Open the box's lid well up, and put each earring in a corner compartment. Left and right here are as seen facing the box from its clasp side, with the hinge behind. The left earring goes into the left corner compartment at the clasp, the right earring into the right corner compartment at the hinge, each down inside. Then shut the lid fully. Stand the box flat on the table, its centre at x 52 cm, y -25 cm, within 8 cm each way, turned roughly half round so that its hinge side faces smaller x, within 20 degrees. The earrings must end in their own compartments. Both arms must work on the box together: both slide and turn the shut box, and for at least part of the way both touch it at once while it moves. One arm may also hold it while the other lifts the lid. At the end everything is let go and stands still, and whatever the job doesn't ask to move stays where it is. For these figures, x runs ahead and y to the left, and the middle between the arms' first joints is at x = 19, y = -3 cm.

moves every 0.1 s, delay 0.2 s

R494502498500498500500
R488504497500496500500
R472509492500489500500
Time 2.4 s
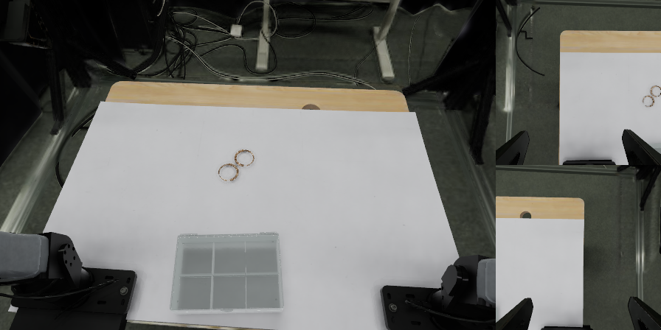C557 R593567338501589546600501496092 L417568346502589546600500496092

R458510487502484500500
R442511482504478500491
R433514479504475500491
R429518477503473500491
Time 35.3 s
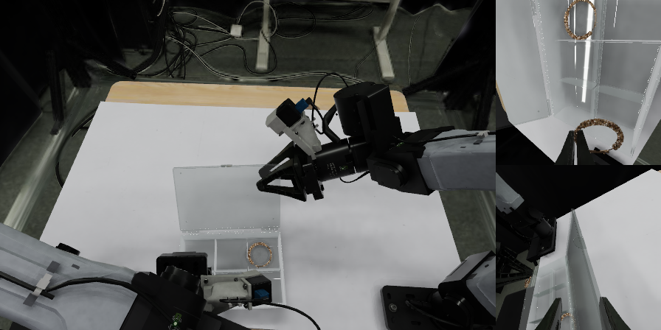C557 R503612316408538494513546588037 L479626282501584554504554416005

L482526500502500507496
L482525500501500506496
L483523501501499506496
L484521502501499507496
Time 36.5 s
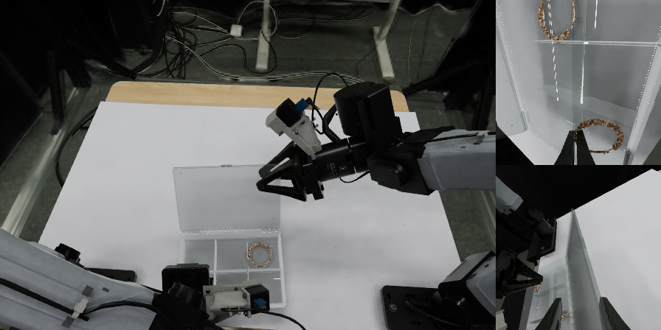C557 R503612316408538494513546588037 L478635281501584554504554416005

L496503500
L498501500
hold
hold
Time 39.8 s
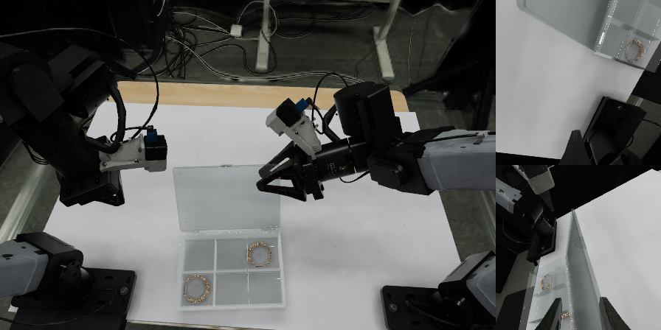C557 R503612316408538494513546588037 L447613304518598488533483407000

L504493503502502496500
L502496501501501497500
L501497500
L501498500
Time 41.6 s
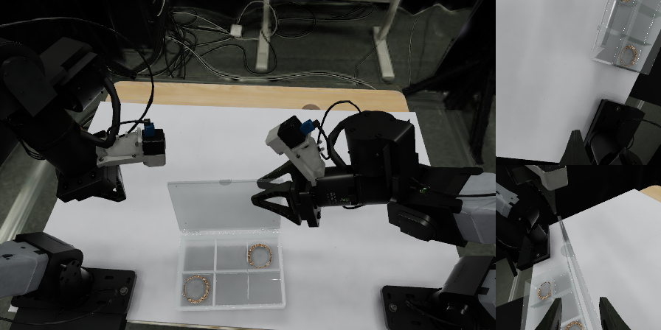C557 R501607306409538515528530591037 L449610305523597489530482406000

R516512491535509479500
R514512488539502479500
R513517486540498479500
R513521485540496477500
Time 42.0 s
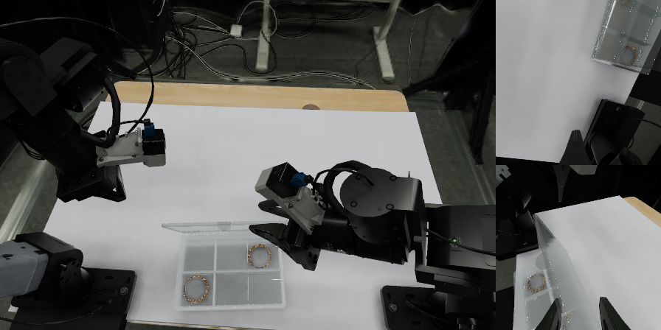C557 R502607296417544533537500593037 L449610305523597489530482406000

R513524486540495477500
R512526487540495476500
R513530489541494476500
R512530491541494477500
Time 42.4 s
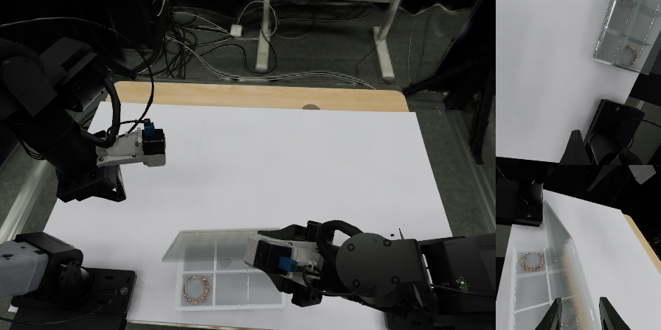C557 R502611285420545539521460589037 L449610305523597489530482406000

R513530494541494476500
R514530496541494476500
R518525498537494478500
R523522500534495479500
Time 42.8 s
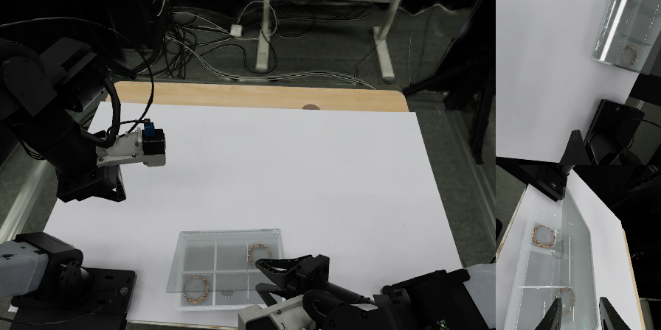C557 R502620278424546546498428569037 L449610305523597489530482406000

R529514502524498486500 L505502500
R535509504516501491500 L511504500
R532497499509504497485 L528511499497501499500
R524484492504506502485 L541517499495501498500
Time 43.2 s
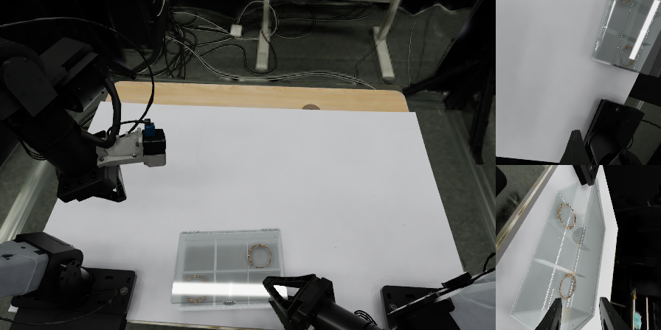C557 R508627274428547551476414545037 L449610305523597489530482406000

R498483489494516501485 L557524495491500498500
R472483486484525501491 L566530492488499498500
R459491485477531498491 L570532489486498497500
R460503487474533495495 L571530490486497497500
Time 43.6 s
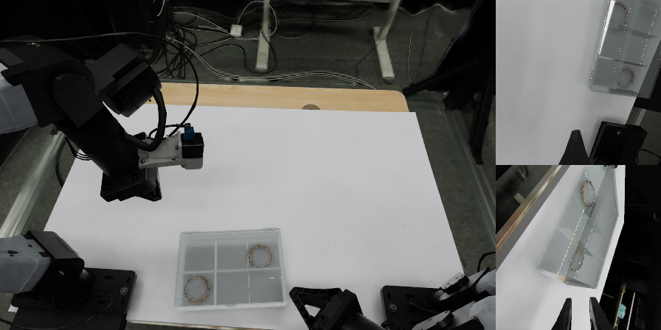C557 R515626271438554557464416541017 L465615307525596488523482404000

R462509487473533494495 L565524494489497498500
R463512485474531493500 L558521498492497499500
R472512487479525494494 L541515499495497500500
R480511490484519496500 L528512499496498500500
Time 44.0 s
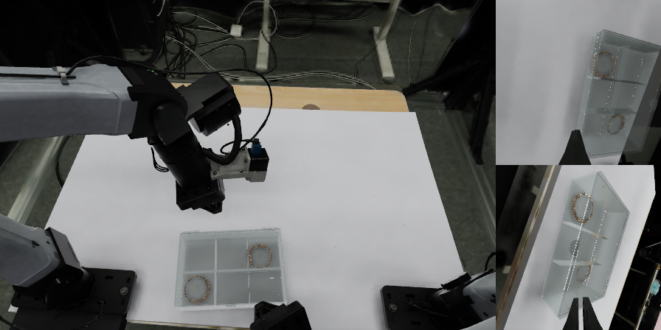C557 R501624267465573559472432568005 L488625306528594479521472406000

R491509494491512498500 L515507498497498500500
R496507498496507500500 L509505498
R499505501499504500500 L505504497
R500504503501503499500 L505504498
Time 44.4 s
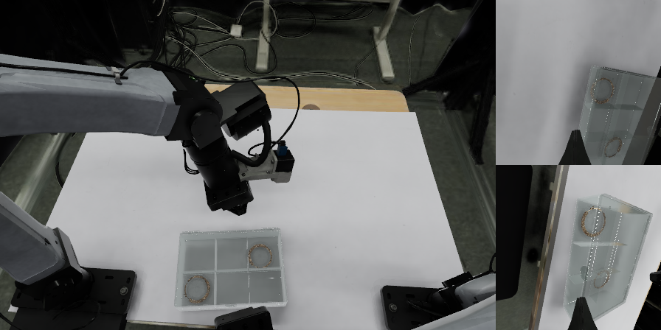C557 R495626264479583551483445582000 L496628307528593477524470408000

R500504504502503499500 L504504497
R499503505502503500500 L503503497
R499503505 L502501498
R499501504
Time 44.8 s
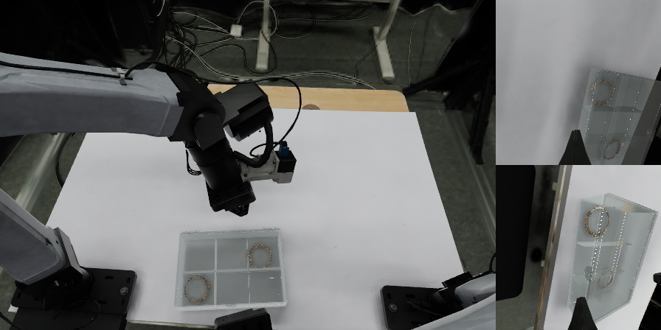C557 R495627263480584550484447583000 L497628307528593476524469408000

R500500503
R499499502
R499499502
hold
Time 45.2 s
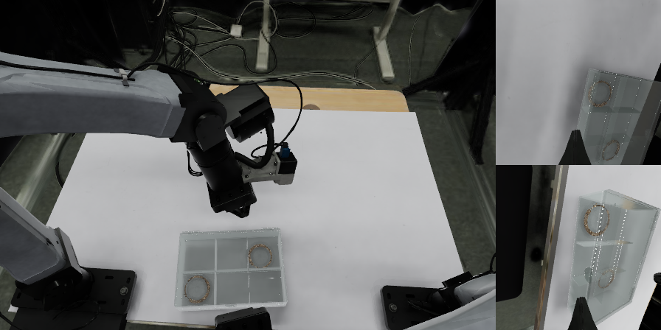C557 R495628264481584551485446583000 L497629306528593476524469408000

hold
hold
hold
R501504501 L500505499
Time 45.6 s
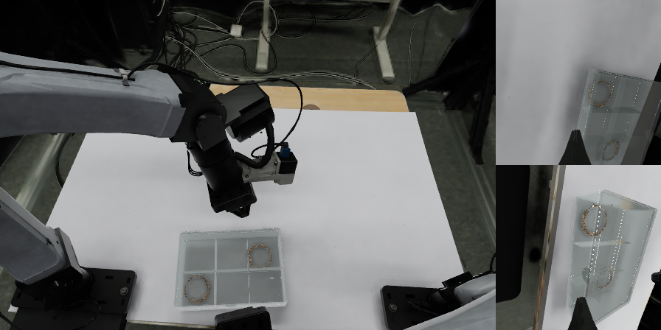C557 R495628264481583552486445583000 L497629306528593476524469408000

R501508502 L501509498
R503519506 L501519493
R506529509 L498529488499499503500
R512530515501498496500 L492531481497499505500
R514524518502498495500 L488527479497498506500
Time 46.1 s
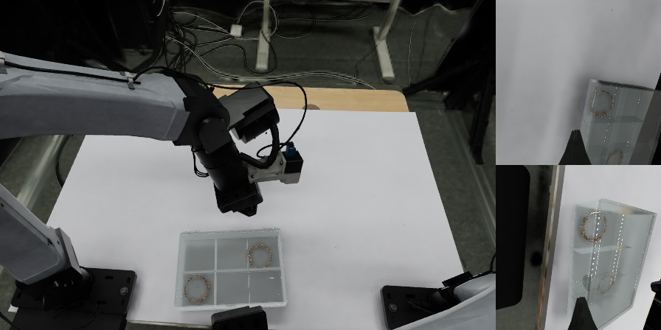C557 R493630265478583551489446583000 L501630307532592478522470407000

R511515516501497495500 L488517482498498505500
R510510513501497496500 L488512484499498504500
R512506514501498497500 L486510487497497504500
R515504515502499499500 L485508489496496504500
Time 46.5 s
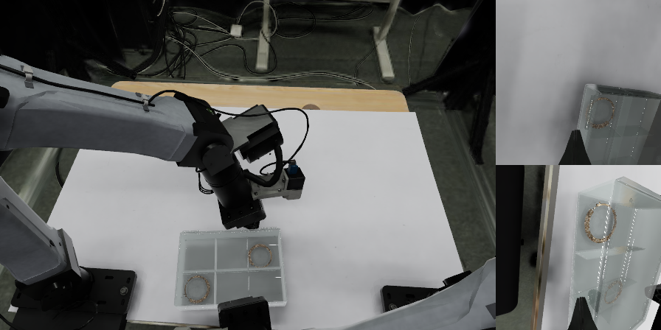C557 R494636268479584550488447584000 L502636303532592478523470407000

R520501520502500501500 L485506493495494503500
R524499525502501503500 L485506497494492502500
R530498532501501504500 L484505502493489501500
R532498535501502506500 L485504503491487500500
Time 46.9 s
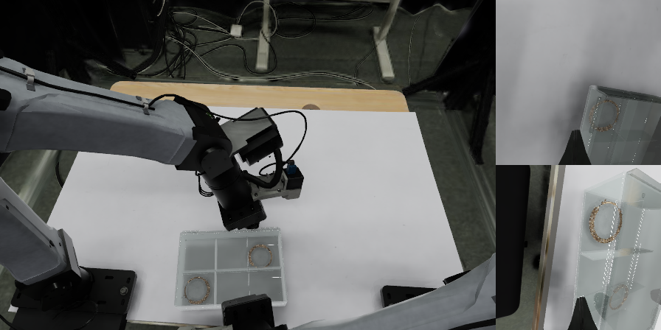C557 R495638269476585547488449585000 L502637304532593480527471408000

R534498537501502506500 L486504503490486499500
R533498536502501507500 L487503501490486498500
R532497537501501507500 L489502498489486497500
R532497537501501507500 L490502496488486497500
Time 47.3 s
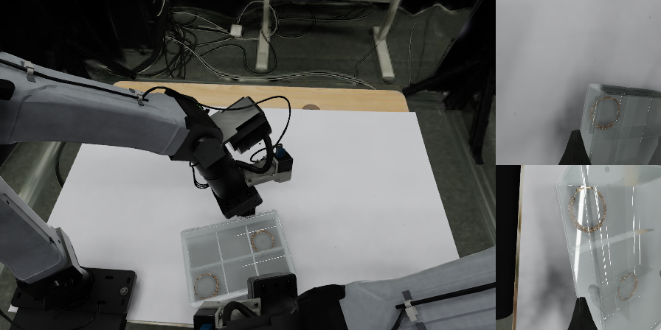C557 R502638276468585542495454589000 L500638311536592484540469414000

R530497537500502507500 L492501494488486496500
R529497537500501507500 L493501492487486496500
R526497536499501508500 L495500490487487495500
R525497535498500508500 L497499489487487494500
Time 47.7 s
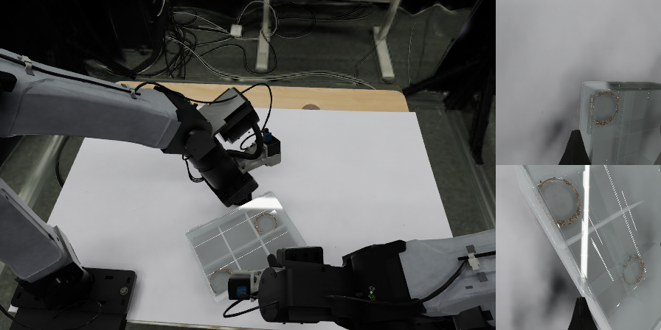C557 R511638285461584537501460592000 L498639317542590488553465423000

R521496533497499508500 L500498488487487493500
R518496531497498509500 L501497486487487493500
R515495529496496510500 L503496486487488493500
R512494527495495511500 L505496486488488492500
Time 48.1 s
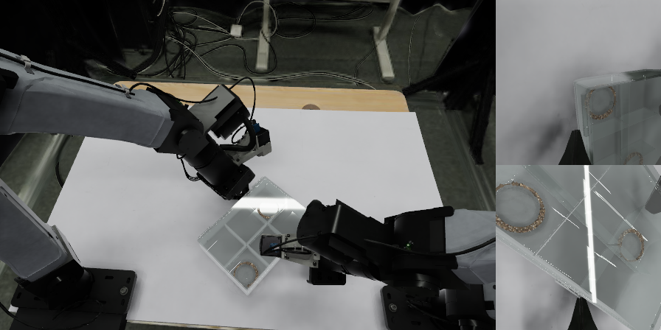C557 R521639297458584533509468594000 L498640321546588492564461434000

R509493525494493511500 L507495486488488491500
R505492522493491512500 L508495486489488491500
R502492520492490513500 L509494487489488491500
R498490519492489513500 L508494490491487492500
